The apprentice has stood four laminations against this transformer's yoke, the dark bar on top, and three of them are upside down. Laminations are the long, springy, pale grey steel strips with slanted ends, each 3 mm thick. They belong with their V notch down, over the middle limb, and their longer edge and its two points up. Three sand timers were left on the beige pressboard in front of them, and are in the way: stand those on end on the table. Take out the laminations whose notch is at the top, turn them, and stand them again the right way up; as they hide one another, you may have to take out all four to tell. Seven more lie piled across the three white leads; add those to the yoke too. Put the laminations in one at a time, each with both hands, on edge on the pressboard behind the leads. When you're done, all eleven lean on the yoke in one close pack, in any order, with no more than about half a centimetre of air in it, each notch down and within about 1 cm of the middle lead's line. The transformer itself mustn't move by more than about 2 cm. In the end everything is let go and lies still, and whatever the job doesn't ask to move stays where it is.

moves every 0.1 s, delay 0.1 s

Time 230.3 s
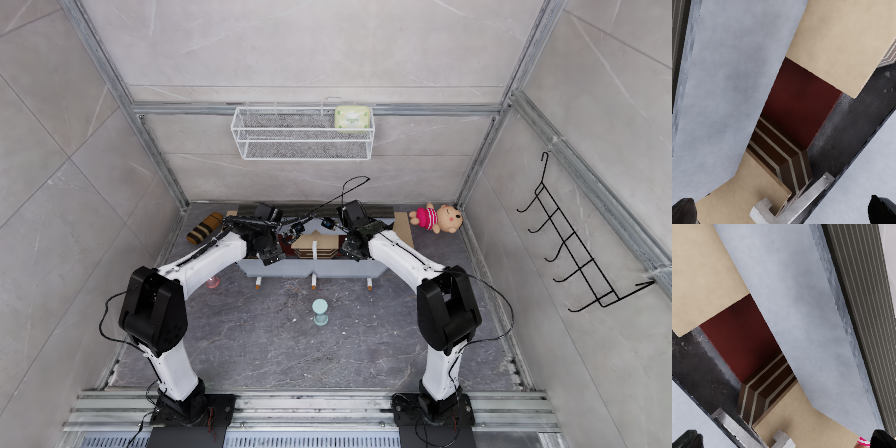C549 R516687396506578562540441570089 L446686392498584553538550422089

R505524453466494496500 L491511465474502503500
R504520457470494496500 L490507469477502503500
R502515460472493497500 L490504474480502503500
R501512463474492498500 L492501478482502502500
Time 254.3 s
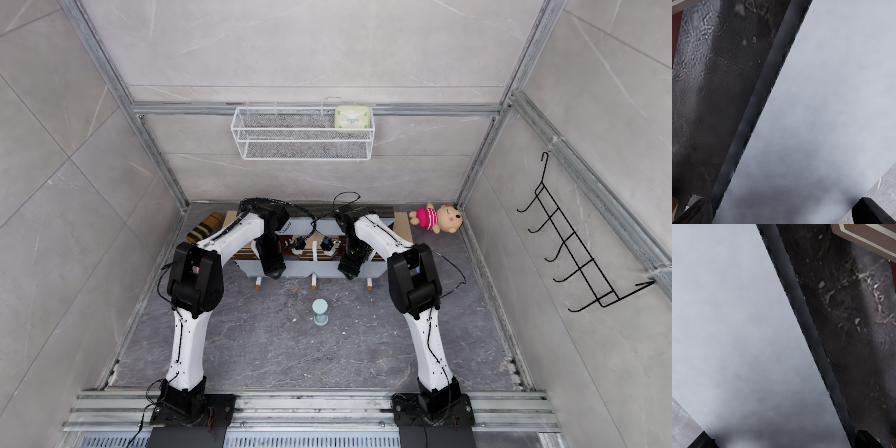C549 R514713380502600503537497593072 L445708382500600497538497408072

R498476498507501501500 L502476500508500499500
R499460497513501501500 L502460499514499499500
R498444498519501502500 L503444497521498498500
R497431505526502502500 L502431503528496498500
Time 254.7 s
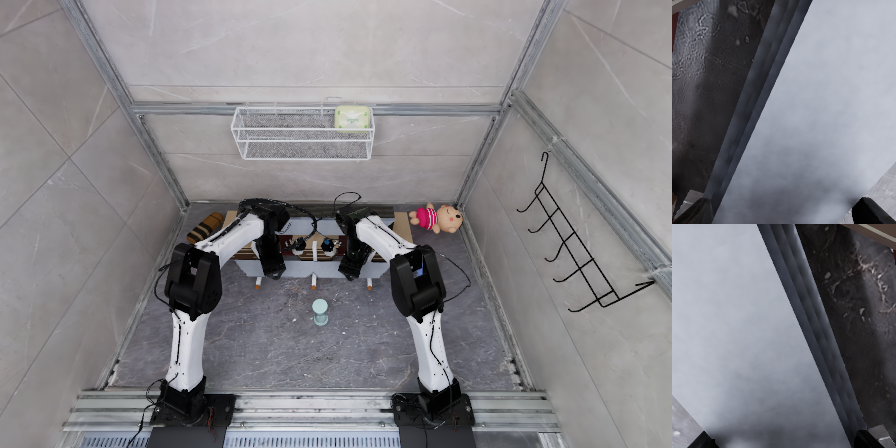C549 R515709377501600507538493592072 L445704380500600501537501407072

R497427512530503503500 L502427509531495497500
R498434519532504503500 L504434517533495497500
R497441522532505503500 L505443520533494496500
R496449528532505504500 L505452526533493495500
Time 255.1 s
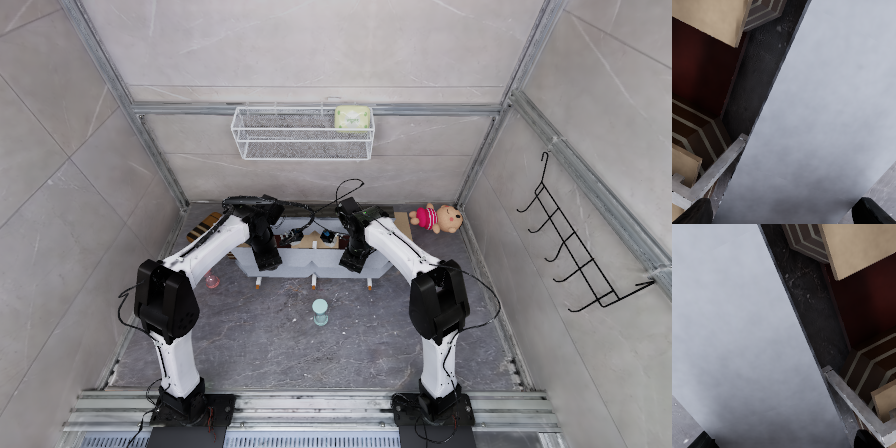C549 R515692378500596529538473588072 L445687380501597524537522410072

R494452534533506505500 L505454531534492494500
R494454540535506507500 L505455538536492493500
R494453545537506508500 L506454542537492491500
R493451547538506510500 L505453544539492490500
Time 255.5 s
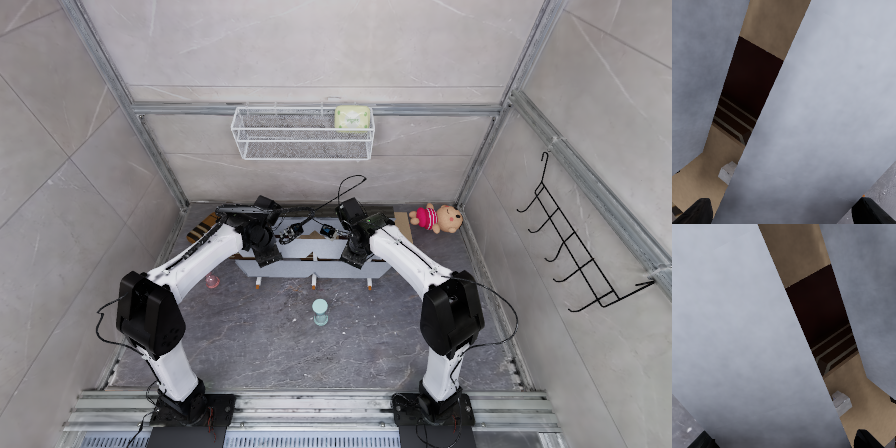C549 R515686383502587550538453580072 L446681384500589545537542417072

R493448548540506511500 L505450545540492489500
R493448547541507512500 L505450544542492488500
R493447547542507513500 L505449544543492486500
R494447546543507513500 L505450542544493485500
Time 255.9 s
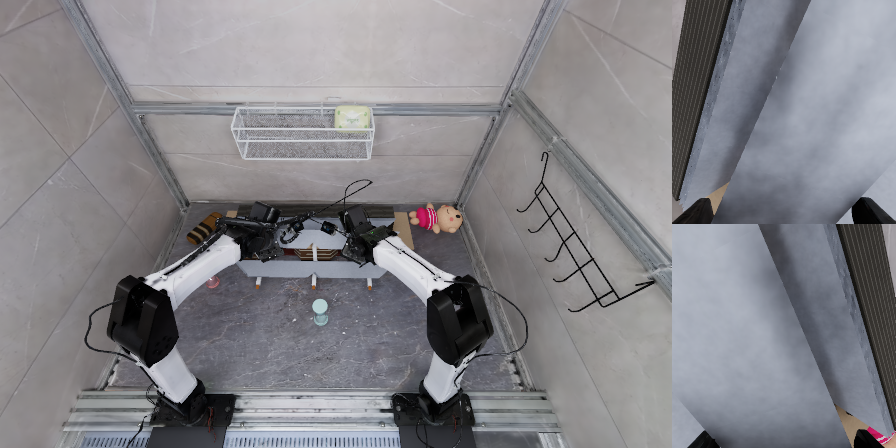C549 R516685393501570571538434565072 L446680393501574567538562431072

R494446545544507515500 L503448541545493485500
R495444543546506515500 L502446540547493485500
R496442542547506516500 L502444538548494484500
R496444540546505515500 L501446536547495485500
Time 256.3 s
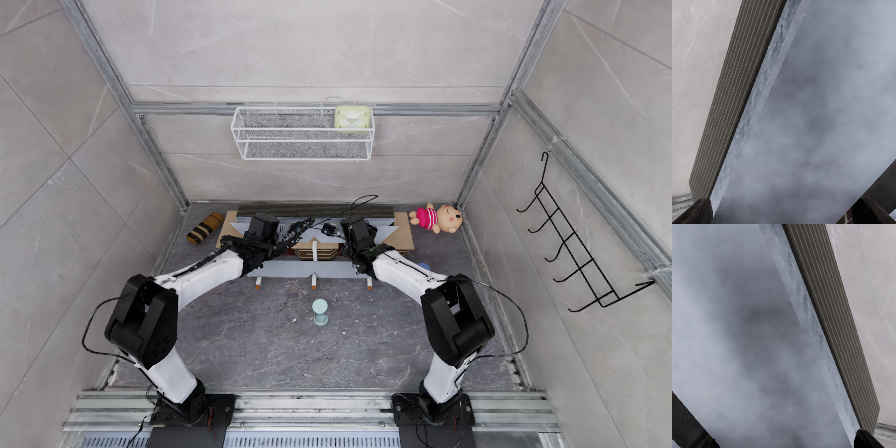C549 R516685401501549587538419545072 L446681400501554584538578450072

R497450538544505514500 L500451534545495486500
R497459532539504512500 L499460527540496487500
R497464524536502510500 L498465520536497489500
R497469517526502508500 L498471512527498491500
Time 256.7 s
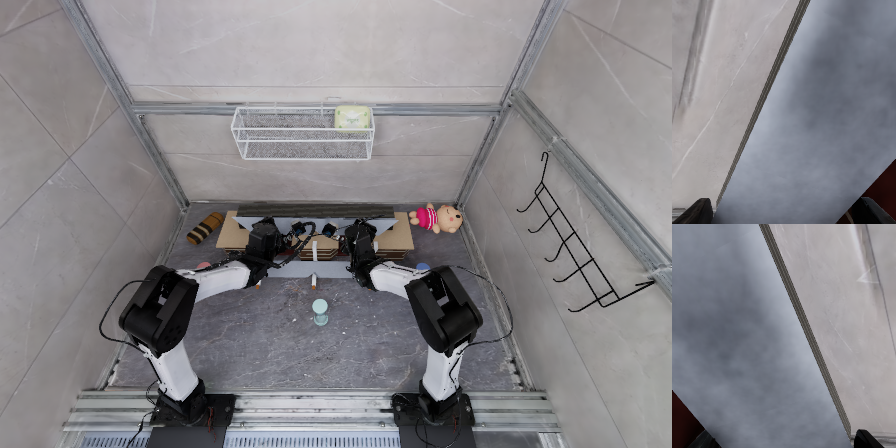C549 R516686408502529596538411526072 L446682407501534594538587468072

R498476511518501506500 L499478506519498493500
R498483508513501506500 L498485502513498494500
R498492506510501506500 L498493500510498494500
R497493506508501505500 L498494500509498494500
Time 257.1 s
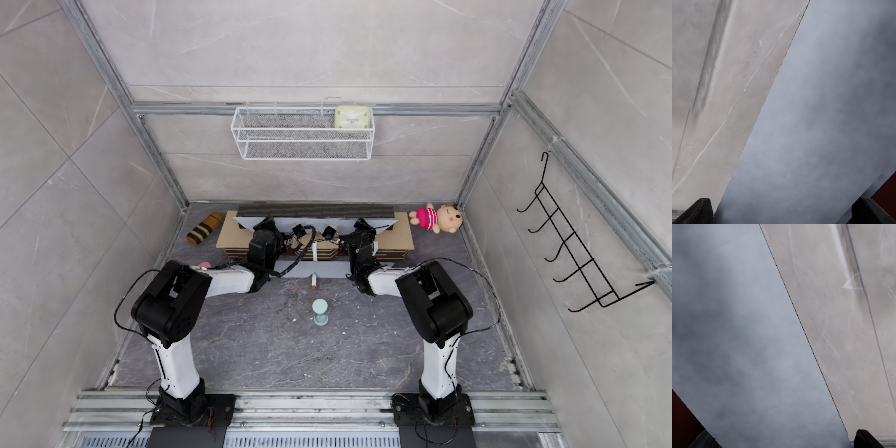C549 R516688410501520598537409518072 L446685408501525597538589476072

R498495506507501505500 L498496500508499495500
R498493506507501504500 L498494500508499495500
R498494506507501504500 L498495500507499495500
R498493506507501504500 L498494500507498496500
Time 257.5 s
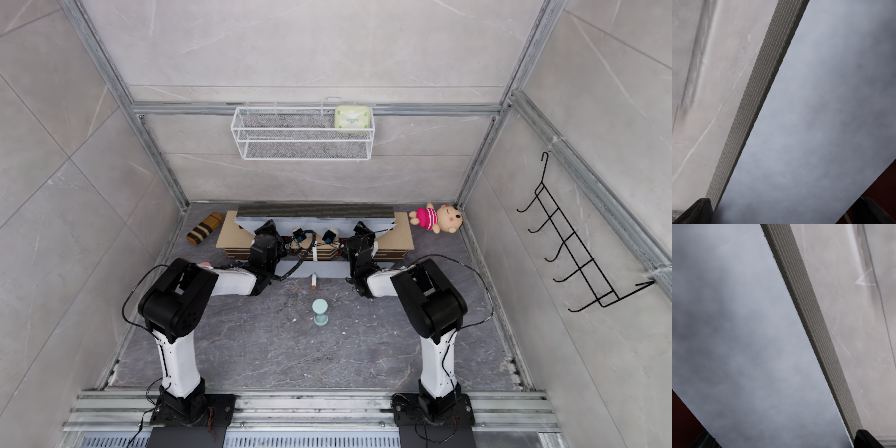C549 R516692410501521598537409519072 L446689408502526597538589475072

R499491508507501504500 L498492502507498496500
R499489511507501503500 L498490504507498496500
R498490511506501503500 L497490505506499497500
R498492512505501502500 L498493506505499498500
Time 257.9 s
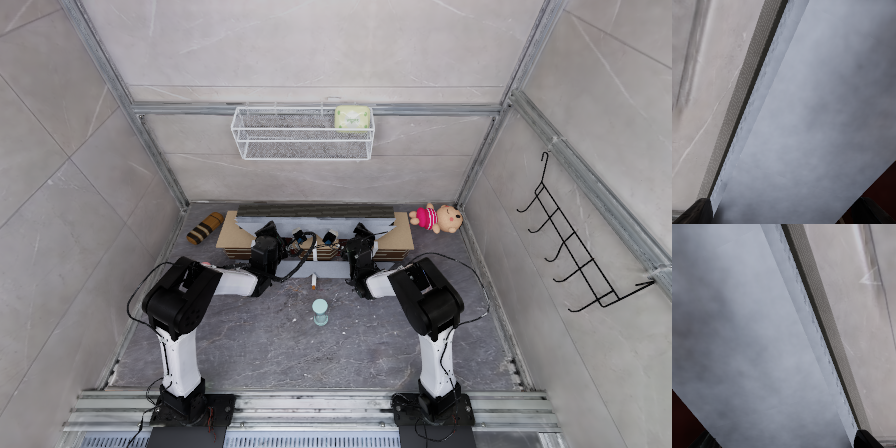C549 R516694410501520598537409519072 L446691408501525597538589476072

R497495513504501502500 L498495507504499498500
R498495513504501502500 L498496507504499498500
R498495511504501502500 L498496505504499498500
R498495509503500502500 L498496503504499498500
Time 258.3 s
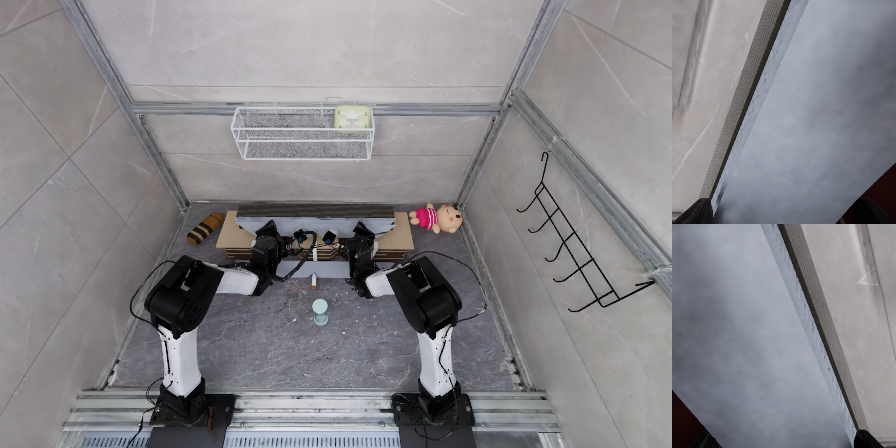C549 R516694411502519598537409517072 L447691410501524597538590477072

R498495508503500502500 L498495502503499498500
R497495508503500502500 L498496502503499498500
R497495508503500502500 L498496502503499498500
R497495507502500502500 L498495502503499498500
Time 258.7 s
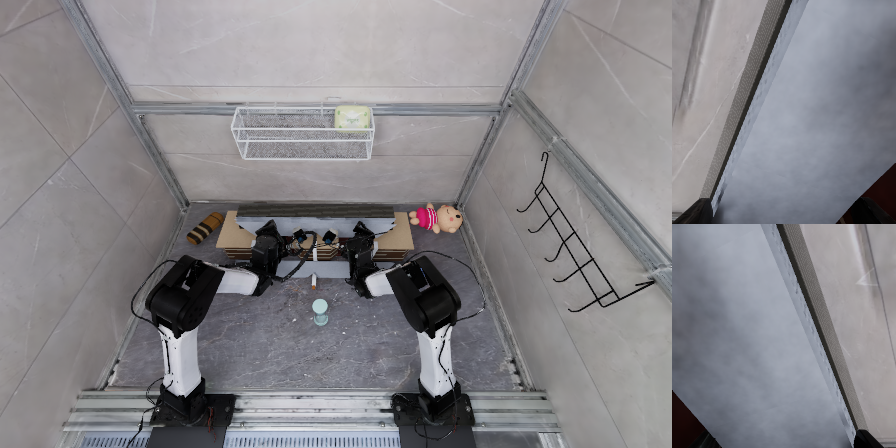C549 R516694412502518598536408517071 L446691410501523597538590478072

R498495504 L498496501
R498495502 L498496501
R498496501 L498496501
R498496501 L499496500
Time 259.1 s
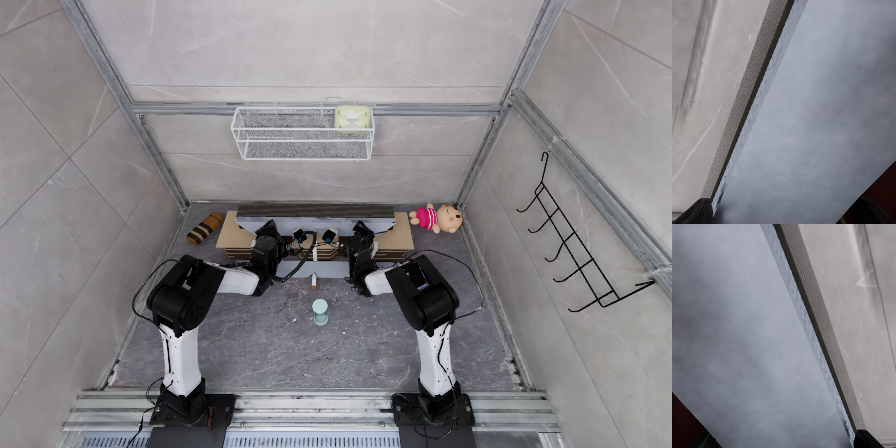C549 R516694413502518598536408516071 L446691410501523597538590479072

R498496501 L499496500
R499496501 L499496500
R499496501 L499497500
R499496500 L500497500
R499496500 L500497500
R499496500 L500497500
R500496501 L500497500
R500496501 L500497500
R500496500 L500497500
R500496500 L500497500
R500497500 L500497500
R500496500 L500497500
R500497500 L500497500
R500497500 L500497500
R500497500 L500498500
R500497500502501501518 L500497500501500499519
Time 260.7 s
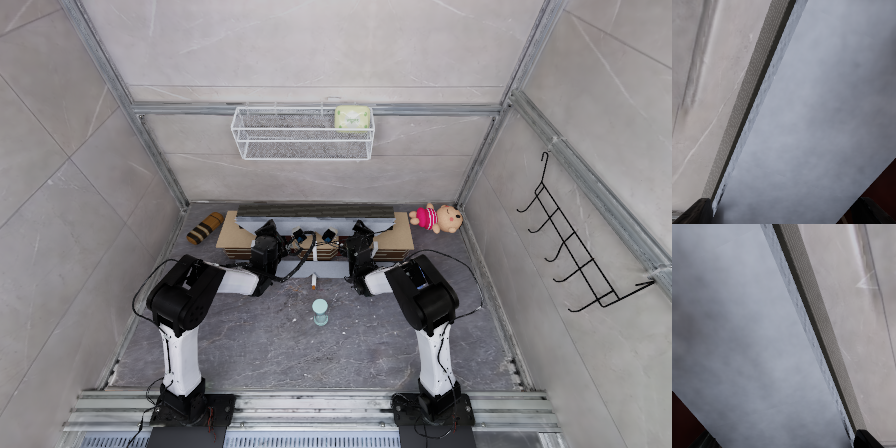C549 R516694413501518598536408517071 L446691410501522597538590479072

R501497501502501501518 L500498500501500500518
R502499500501499492511 L500501500499502508511
R502503499499498482500 L500507499497503516500
R501505496499497479500 L500508496497503519500
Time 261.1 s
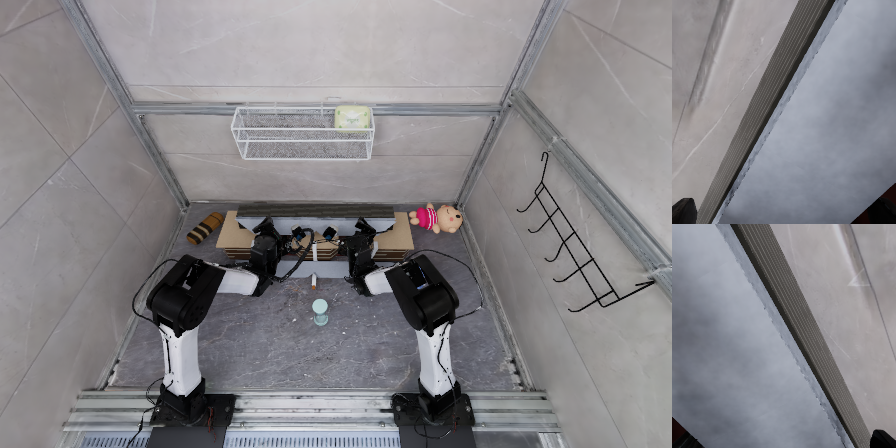C549 R515692414501516599542410514089 L446689410501519598542589482089

R502506494498497478500 L499508494497503519500
R504506491498498481500 L499508490496503517500
R504506487497499483500 L500508488496503515500
R505507483495499482500 L500505485494503514500
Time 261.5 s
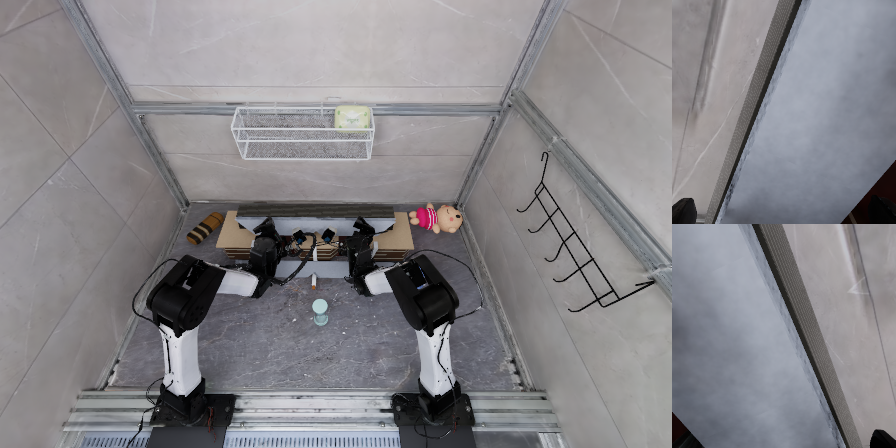C549 R515692413500516599535408515089 L446690409501520598534592481089

R505504480494498481500 L499500485493502515500
R509503478486499481500 L497497482486502514500
R512506476479501481500 L497500480479501514500
R512510474473502483500 L497507476472500512500
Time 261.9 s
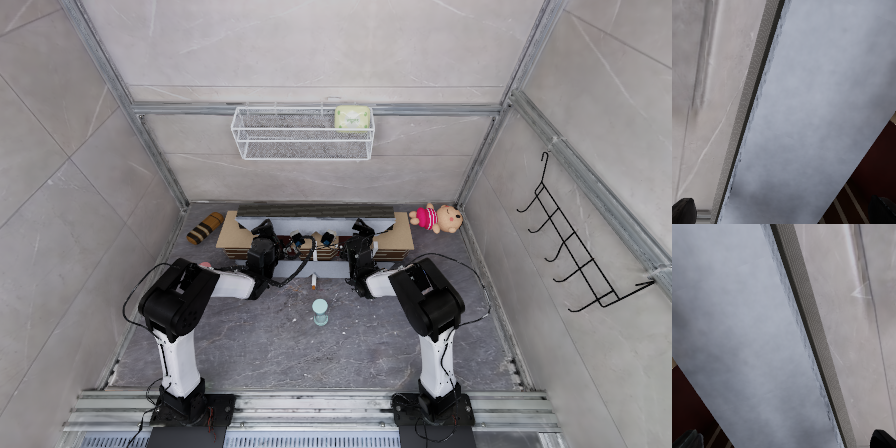C549 R515691410499520598530407520089 L444689406500524597530593477089

R511514473469503486500 L498512474468500510500
R509518472467503489500 L499516472466499508500
R511521468465502490500 L498519469464499507500
R510523465464501490500 L498521465463500506500
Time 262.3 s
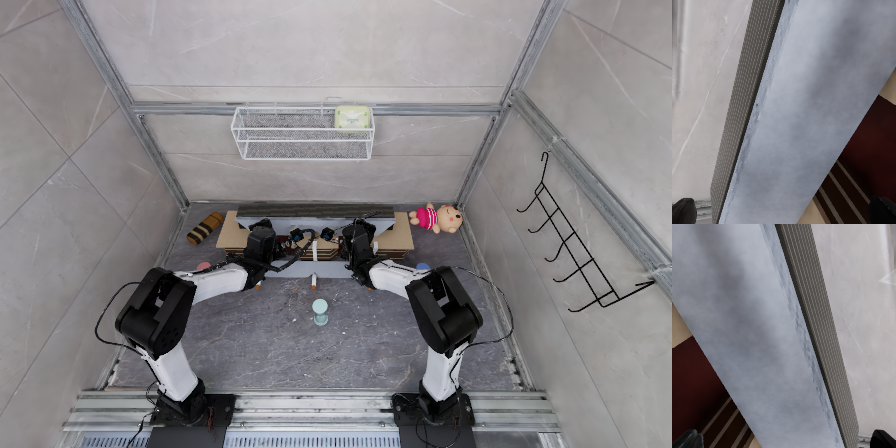C549 R516689405503541591530413538089 L443686403497544590530586459089

R510523462464500491500 L498520462462500505500
R509521461464500492500 L498518460462501505500
R510519459464499493500 L498514458462501504500
R510519459464499493500 L497515457462502504500
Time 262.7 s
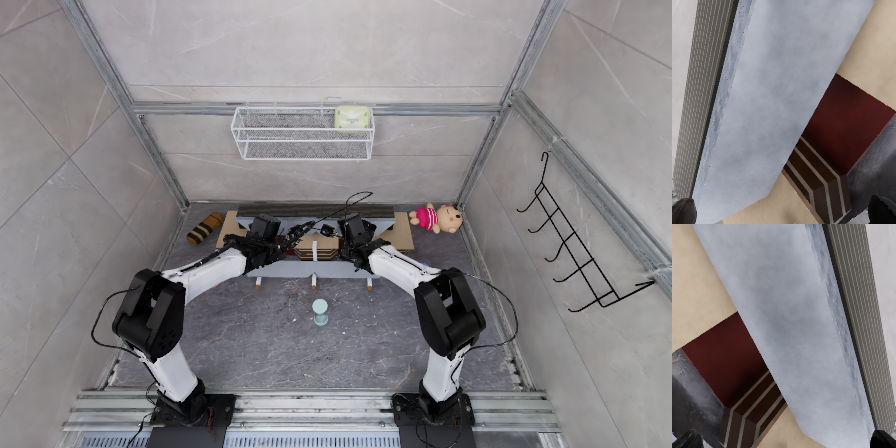C549 R516689398504566575535429561089 L444685398496568573536569437089

R510523458462498493500 L495520455461502504500
R510528457462498492500 L495526453460502504500
R512531457463497492500 L494528453461502504500
R513528460468496492500 L492524457466503505500
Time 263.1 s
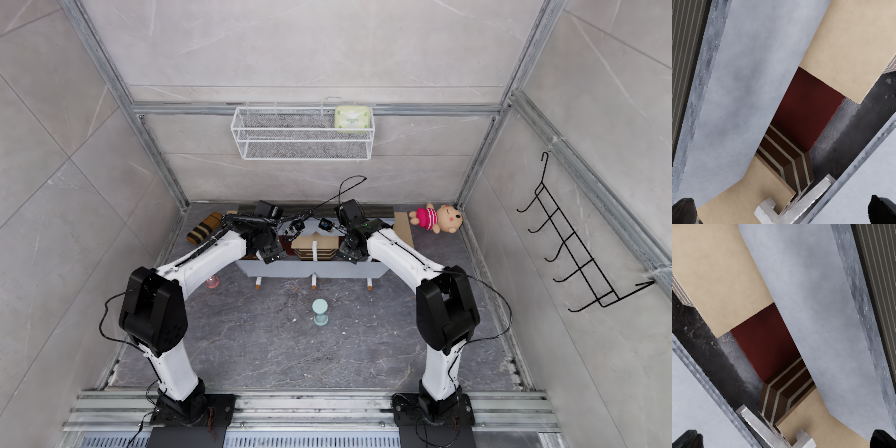C549 R514689392502582556540447575089 L446685393498584554540550423089

R512524464471496493500 L493519460470503504500
R510520467474495494500 L495515463472504504500
R508517470475495494500 L496513465474504503500
R506517472477494495500 L498512468476505502500
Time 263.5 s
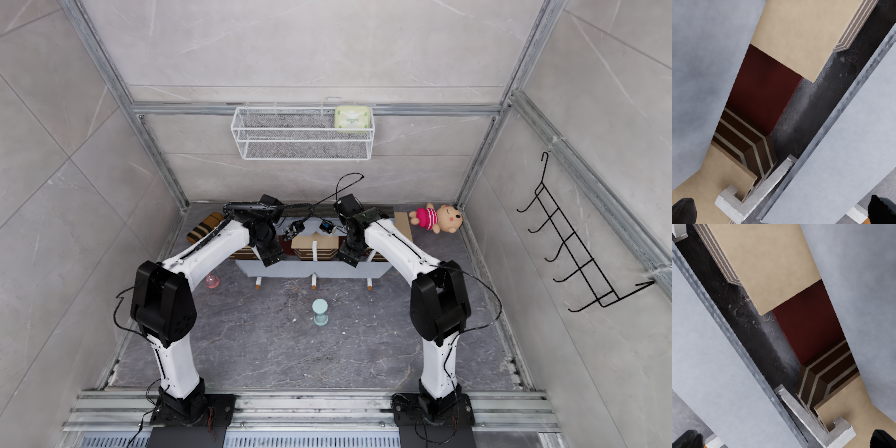C549 R514691387501591541543463582089 L446687389499593538542535416089

R504516474478493496500 L499511469477505501500
R505516476481492496500 L498510473480506502500
R508515478485492495500 L497509475483506503500
R509514480488492494500 L495509476486506504500
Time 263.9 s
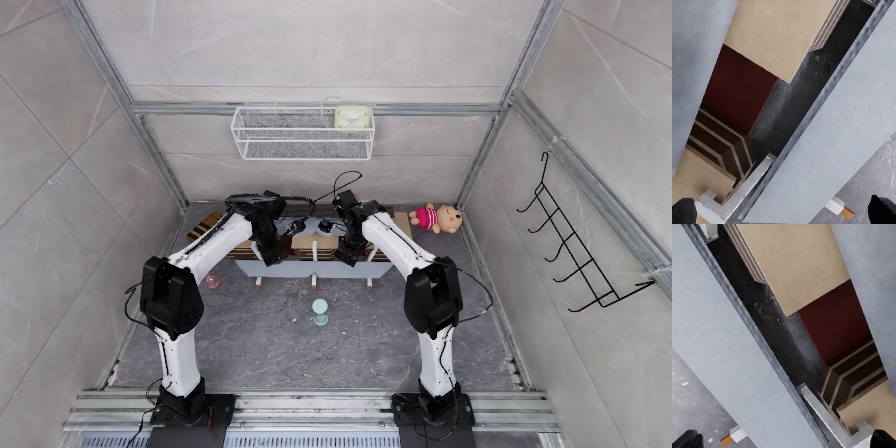C549 R512691385499595532545472585089 L447688387502596529544526414089

R510513482489492493500 L494508477487506504500
R510512484490492493500 L494507479489506504500
R510512485491492493500 L494507481489506505500
R509511487492492494500 L494506482490506505500
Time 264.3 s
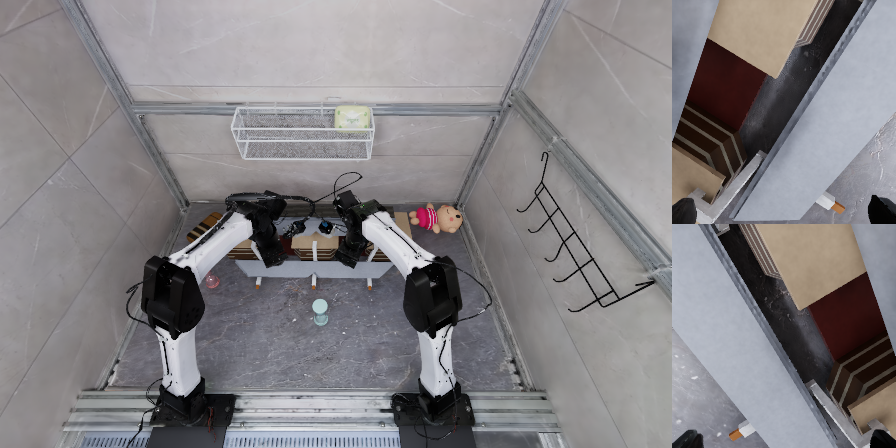C549 R513693383499596527544476586089 L447688385502597525543521412089

R507508490494493495500 L495506485492505504500
R505505492496494496500 L495504486494503503500
R502503495498496498500 L496502490496502502500
R501501498 L497502494497501501500
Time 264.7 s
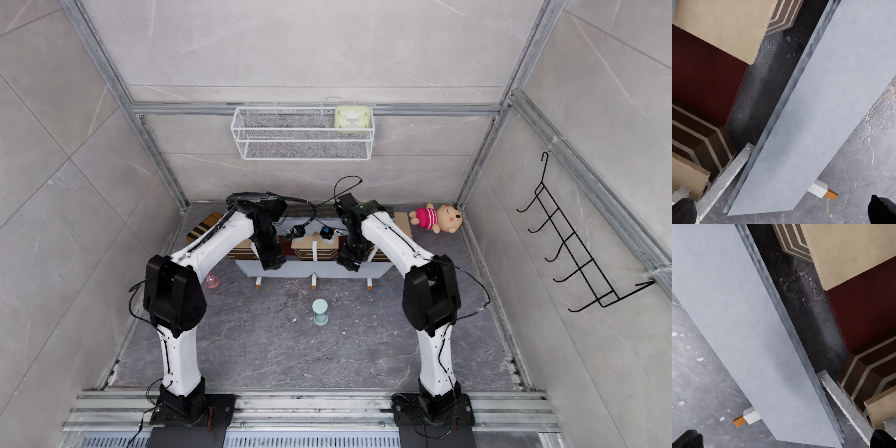C549 R514694380502597522538479590089 L446689382500598519539517410089

L499501496
hold
hold
hold
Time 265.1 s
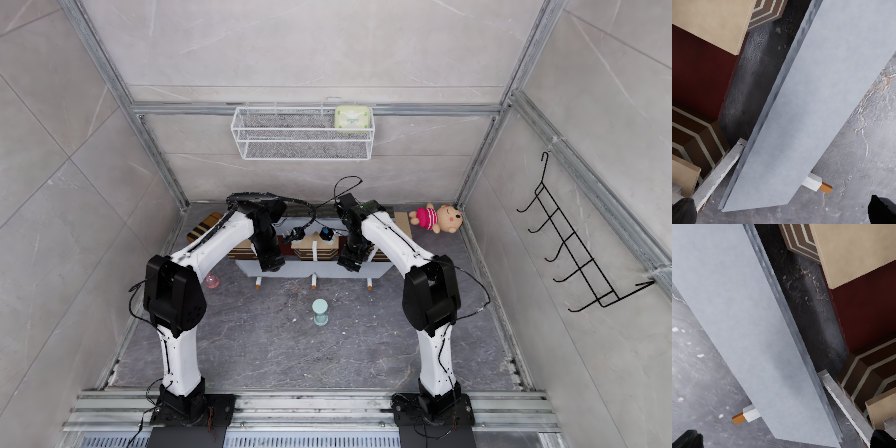C549 R514694380502597522537479590089 L446690381500599517538516409089

hold
hold
hold
hold
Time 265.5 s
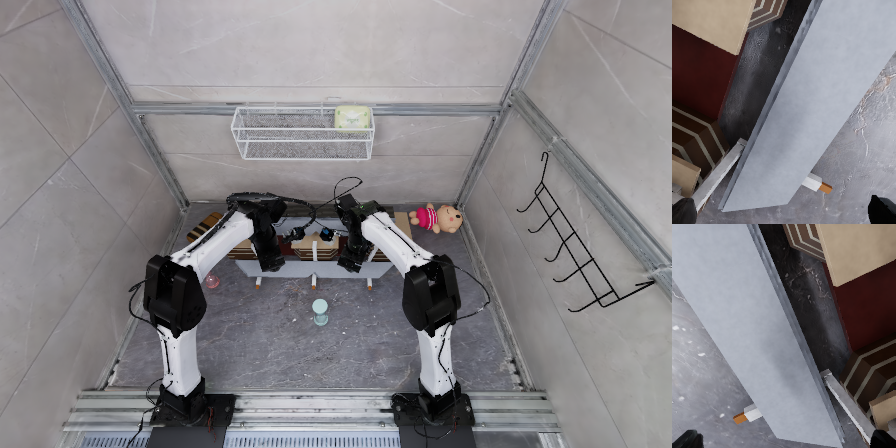C549 R515695380502598522537479591089 L446690381500599517538516409089

hold
R499514501497501500500 L500515501496500500500
R499526500493501500500 L500528502493500500500
R500528499492501500500 L500529502493500500500
R501532499491501500500 L499532501492500501500
R501529498491501500500 L500528501492501500500
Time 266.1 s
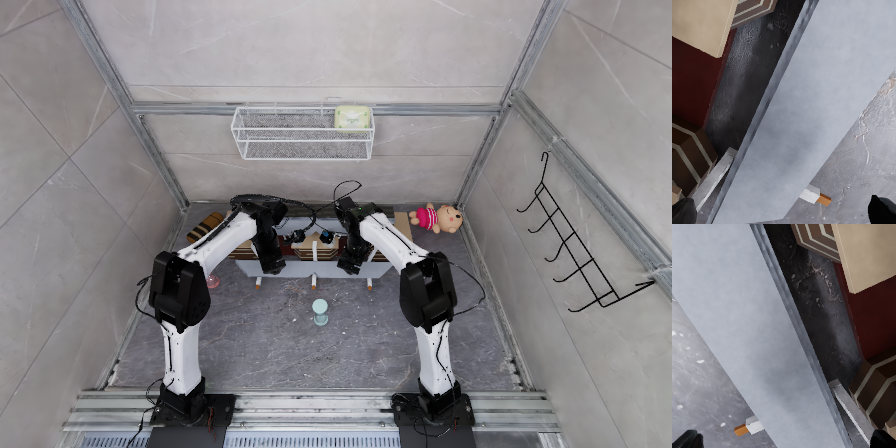C549 R515700379502598517537483591089 L446696382500599512539511408089

R500526499492501501500 L501525501493501500500
R499520499494500500500 L501519502495501500500
R499517499495500500500 L501514502496501500500
R499514499495500500500 L502510503497501499500
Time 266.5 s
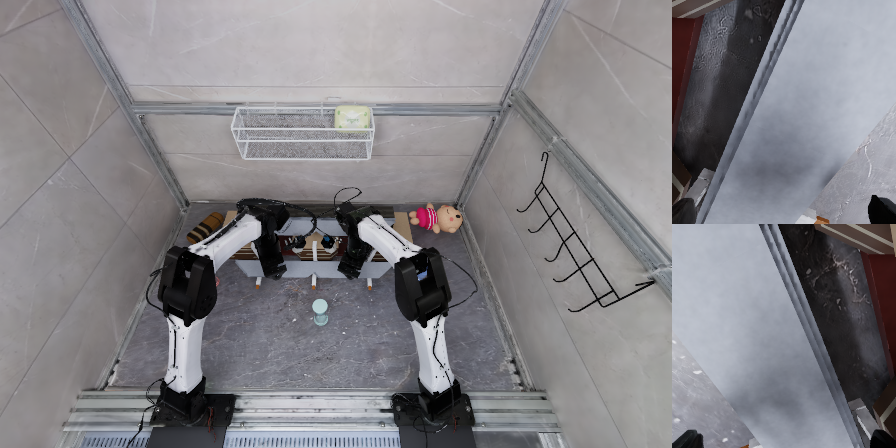C549 R515707379503599510538489592089 L445703381499600504539504408089

R499514499495500501500 L501510504497501499500
R500514500495500500500 L501510504497501499500
R499512501495500501500 L502509504497501500500
R499511501495500501500 L502508503497501500500
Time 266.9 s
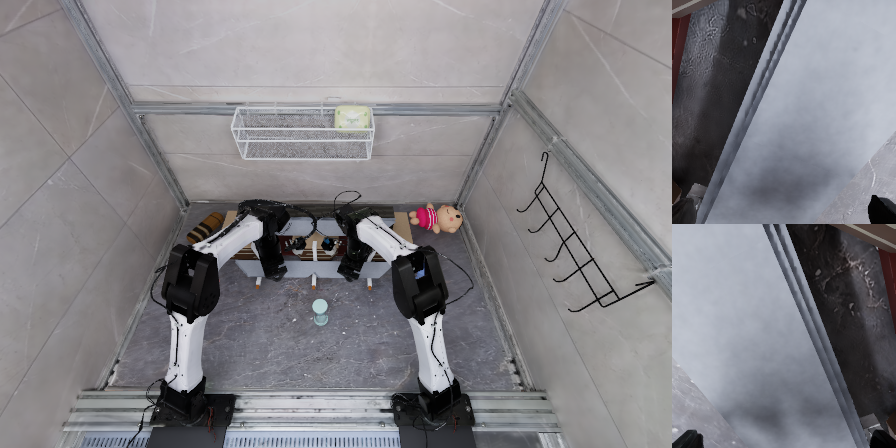C549 R515711378502600507539493592089 L445707381499600501539501408089

R498510502496499501500 L503509503496501500500
R498506501497499501500 L501507501496501500500
R498503501 L501504500497501500500
R498500501
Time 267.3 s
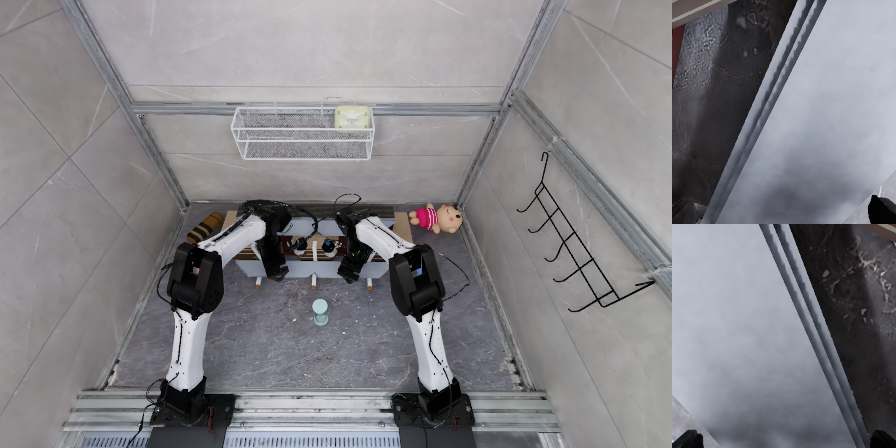C549 R515714378502600504539496592089 L446709383500600499539499408089

R498500501
R499500502
R499500502
hold
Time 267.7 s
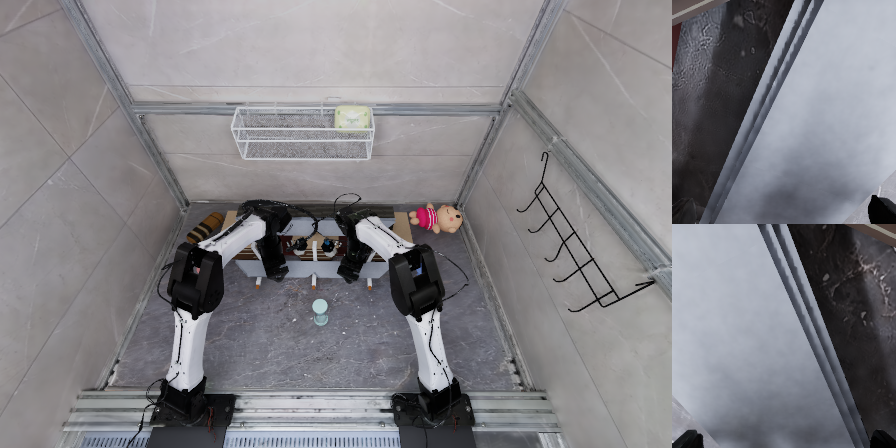C549 R514714379501600504539496592089 L446709382500600499539499408089

hold
R501501498
hold
hold
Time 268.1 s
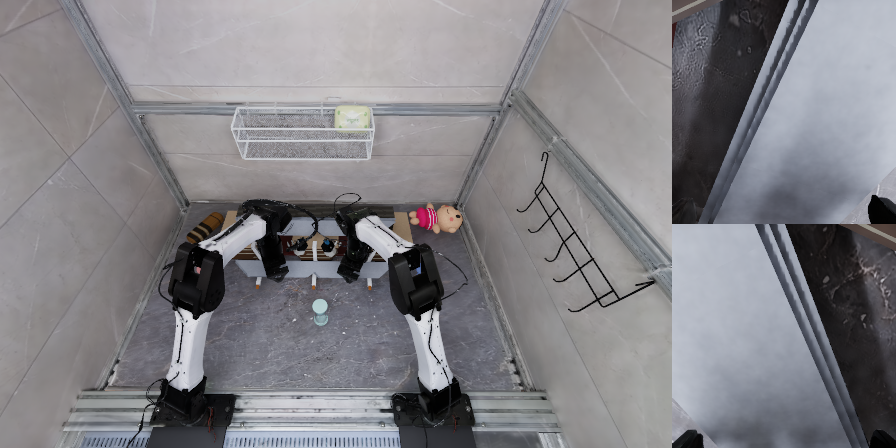C549 R515714379501600502538497592089 L446709382499600497538498408089

hold
hold
R500500500500500500495 L500500500500500500495
R500500500500500500495 L500500500500500500495
R500500500500500500494 L500500500500500500494
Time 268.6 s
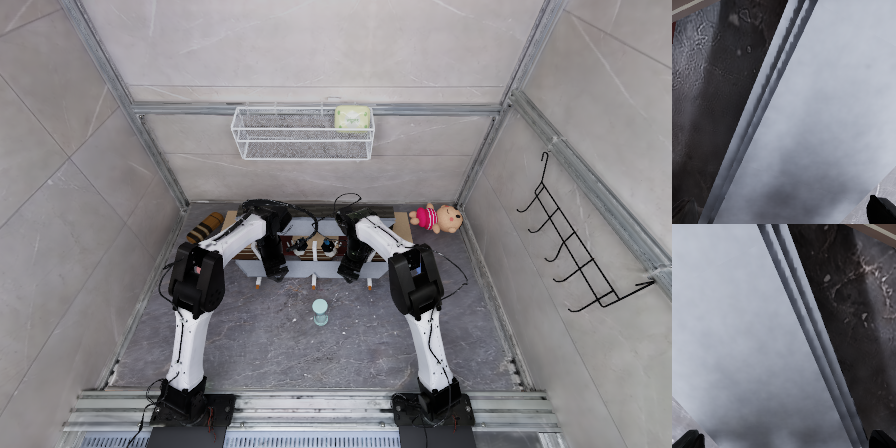C549 R515714379501600502538497592086 L446709382500600497538498408086

R499500500500500500494 L500500501500500500494
R499500500500500500494 L500500500500500500494
R500500500500500500494 L500500500500500500494
R500500499500500500494 L500501499500500500494
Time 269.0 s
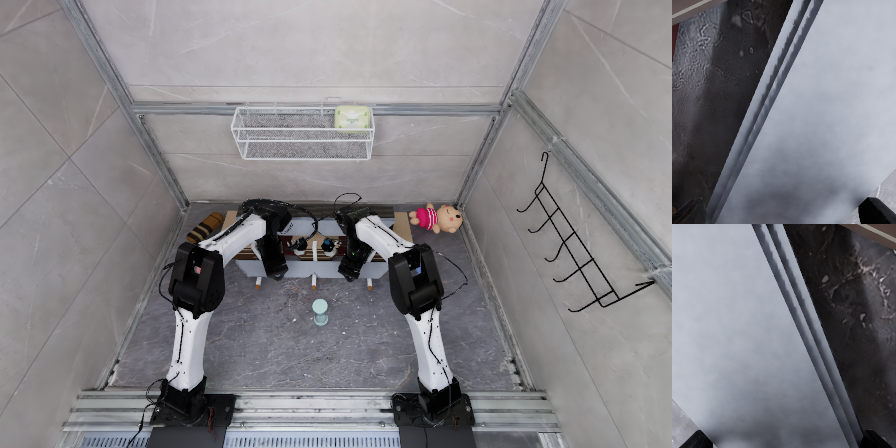C549 R515714379501600503538497592078 L446709382500600497538498408078

R500500499500500500494 L500501499500500500494
R500500499500500500494 L500500500500500500494
R500500499500500500494 L500500500500500500494
R500500499499500500495 L500501499500500500495
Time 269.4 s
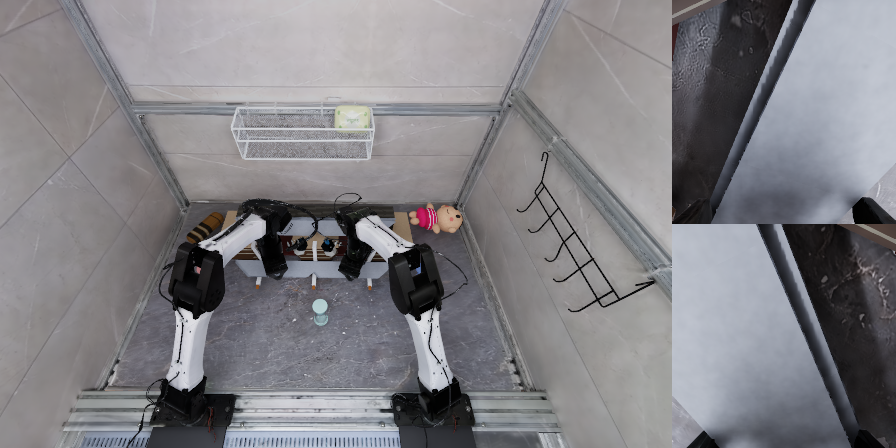C549 R515714379501600503538497592072 L446709382500600497538498408072

R500500499499500500495 L500500499500500500495
R500500499500500500507 L500500499500500500507
hold
hold
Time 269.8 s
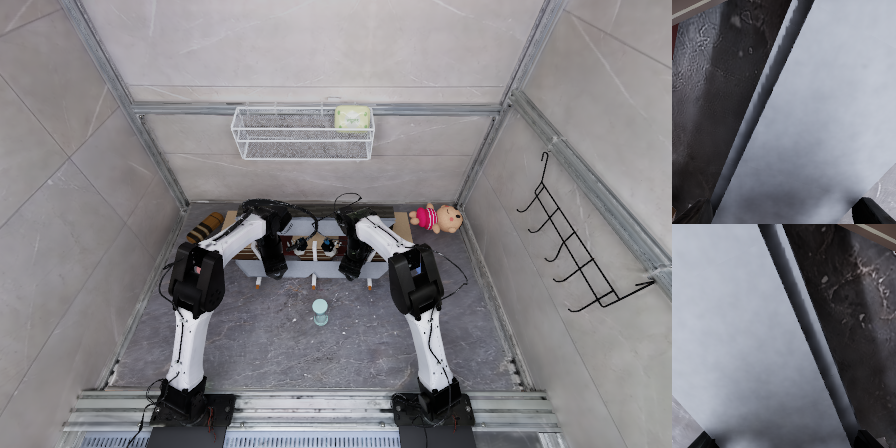C549 R515714379501600503538497592072 L446709382500600497538498407072

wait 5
R500499499 L500499500
R500498500 L500498500
R499487499503500500500 L501487499504500499500
R498476499506500500500 L501476499507500499500
R499460498513501501500 L502460497513499499500
R499444498520502501500 L502444498519498499500
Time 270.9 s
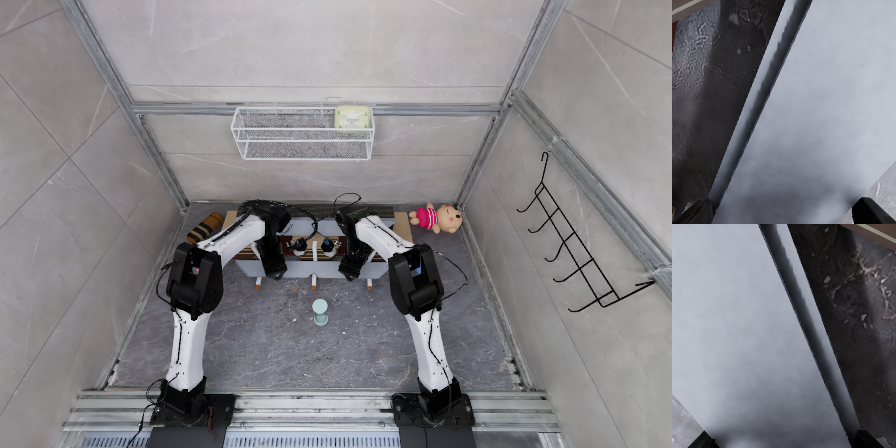C549 R514712378501600503538497593072 L445708381500600499538499407072

R500431504527503502500 L503431504526497498500
R499427513531504502500 L503426512531496498500
R498434521532505502500 L502432519532495498500
R497442525532506503500 L503440523532494497500
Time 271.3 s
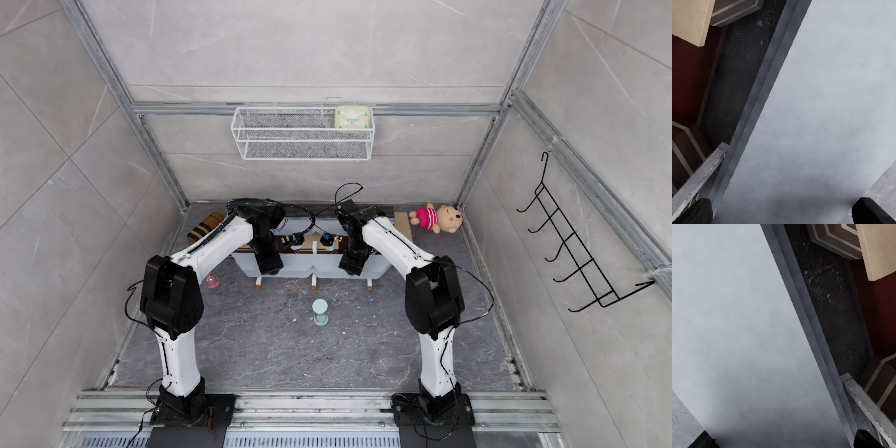C549 R514693377499597526537476590071 L445689379502598522538519410072

R497451530532507504500 L504449528532494496500
R497454534533508505500 L506452533533493495500
R496455540535508507500 L506453539535493494500
R496454545537508508500 L507452544537493493500
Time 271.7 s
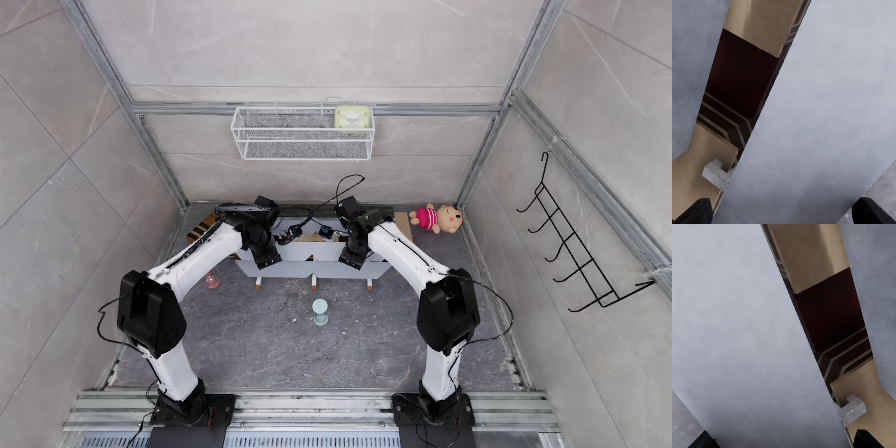C549 R514686382500588547537457582071 L445681383501590543539539416072

R495453547539509510500 L506452546539493491500
R495450548541509511500 L506450547540493490500
R495450547542509513500 L506449547541493489500
R495448547543509514500 L506447547543492489500
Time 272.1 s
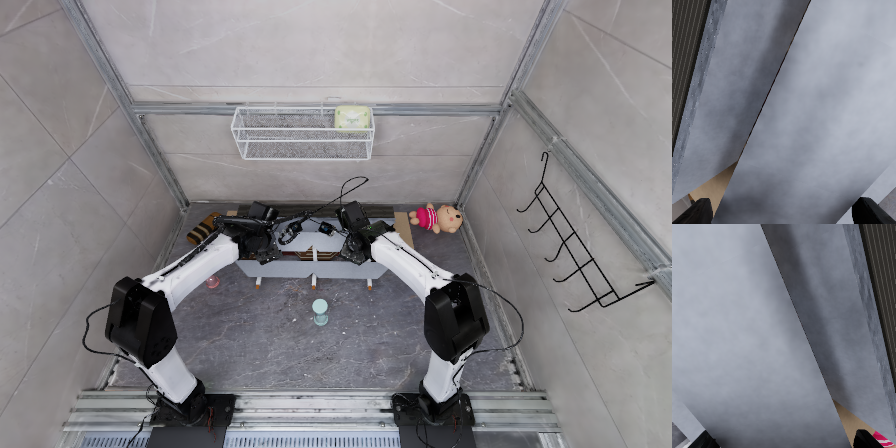C549 R514684390500577564536440572071 L445680389502580561539555426072

R496448545544509515500 L505448545544492487500
R497447544545509516500 L505447544545493486500
R498446542546508516500 L504446542546493486500
R499442541548508517500 L503442541547494486500
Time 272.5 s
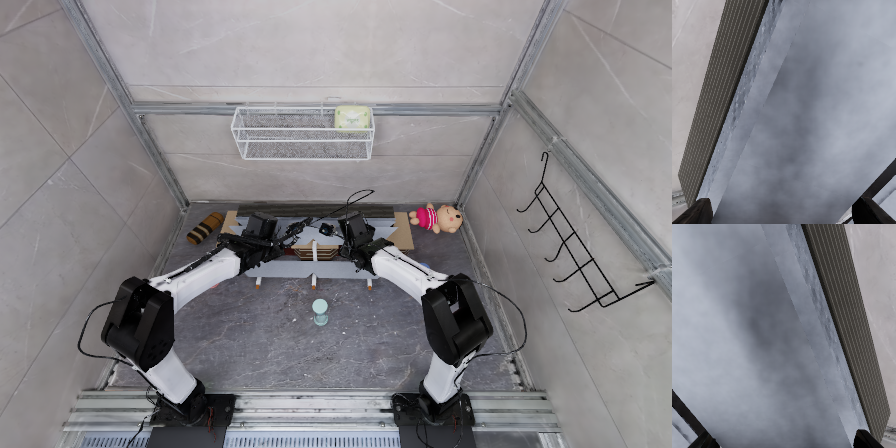C549 R514686398500559581536425555071 L445682397502562578539572442072

R500444539547507516500 L503444539546494486500
R501450537545507515500 L503451537544495487500
R501460530540506513500 L502461531539496488500
R500465522536504512500 L501466524535497490500
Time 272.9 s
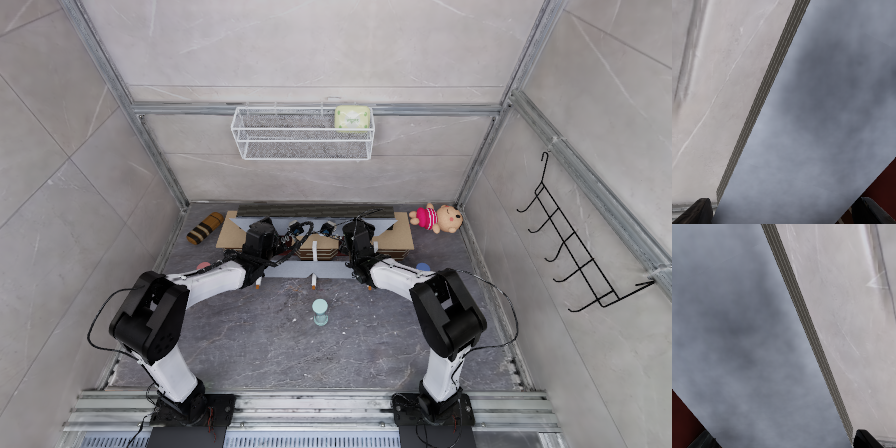C549 R514685408500531595536412529071 L446682405501535594539586467072

R500470514527503510500 L500472516526498492500
R501476509518503508500 L501477510518498494500
R501483505513503507500 L501485507513498494500
R502492503510503506500 L501493505510499495500
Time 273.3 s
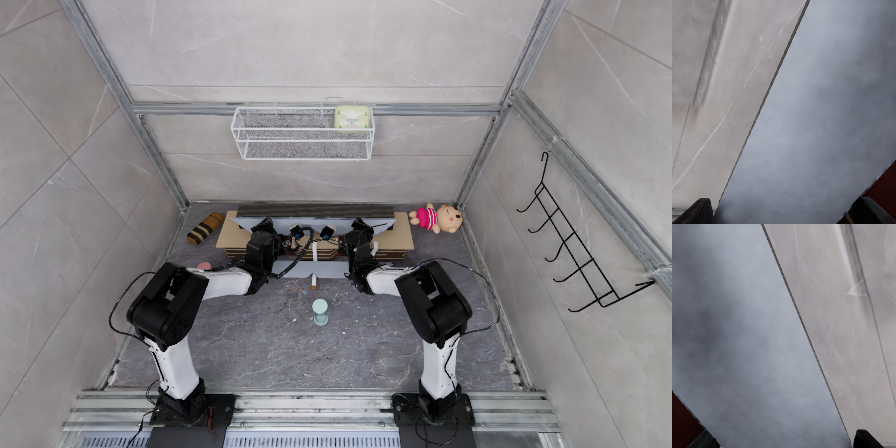C549 R514687410500521598536409520071 L445684407501525597539589477072

R502494503509503506500 L501495505508499495500
R502496503508503506500 L501496504507499496500
R502494504508503506500 L501494505507498496500
R502494503508503506500 L501495505507498496500
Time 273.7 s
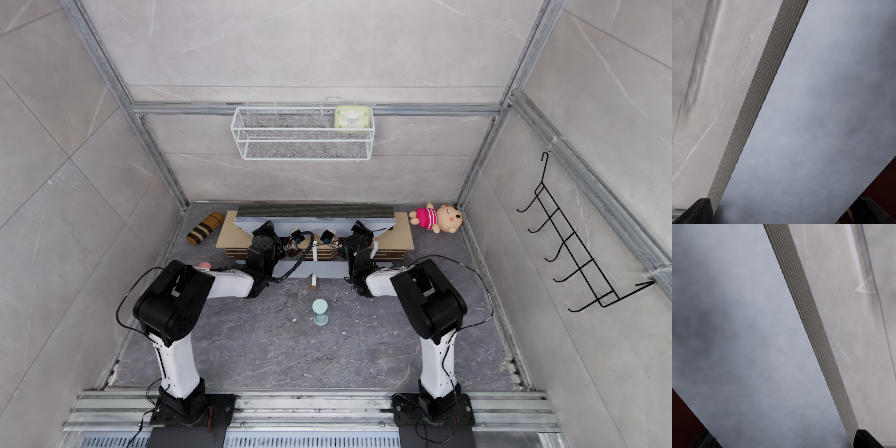C549 R514691410500521598536409520071 L446688406502526597539589475072

R502493503507503505500 L501494505507498496500
R502490506507503505500 L500492507507498496500
R503489508507503505500 L500490510507498497500
R502490509507503505500 L501490510506498497500
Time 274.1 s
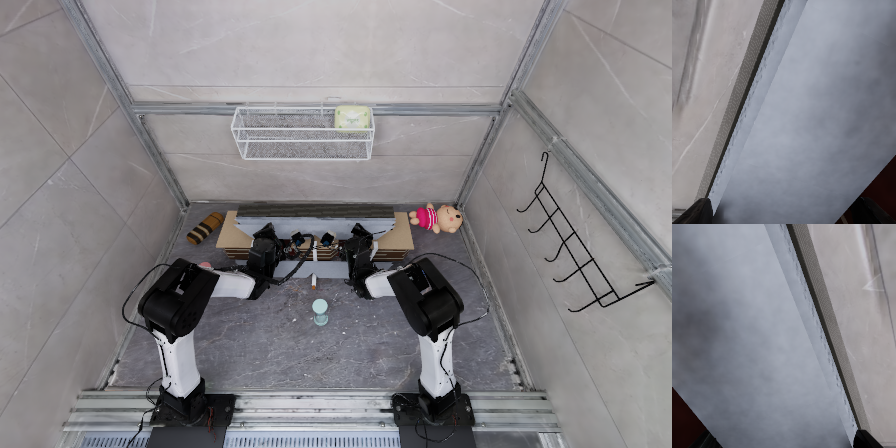C549 R514694410500521598535409520071 L446691406502525597538589476072

R501492510506503504500 L501493511505498498500
R501495511505502503500 L500495512504499498500
R502495510504502503500 L500496512504499499500
R502495508504502503500 L500496510503499498500
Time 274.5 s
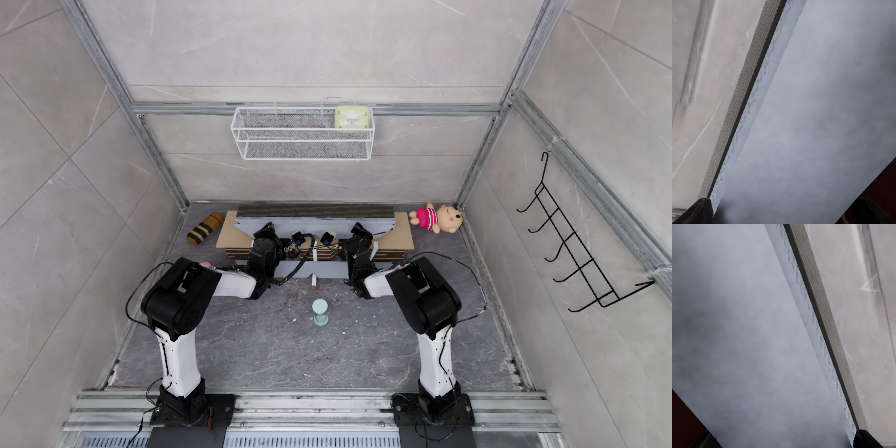C549 R514694411500520598535408518071 L445691407502524597538590477072

R502495507503502503500 L500495508503499498500
R502495507503502503500 L500496508503499498500
R502495507503502503500 L500496508503499498500
R501495507503502503500 L500495508503499498500
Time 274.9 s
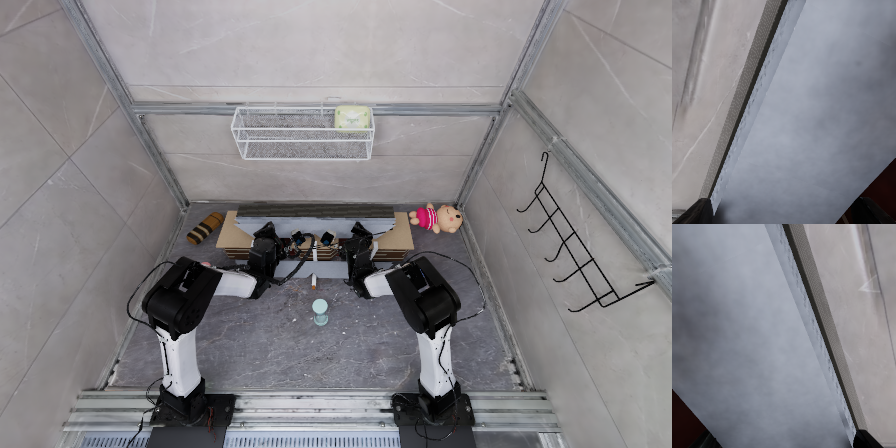C549 R514694411500519598535408518071 L446691408502523597538590478071

R502495505503502503500 L500496506502499498500
R501495503503502503500 L500496504
R501495502502502503500 L500496502
R501496501502501503500 L500496501
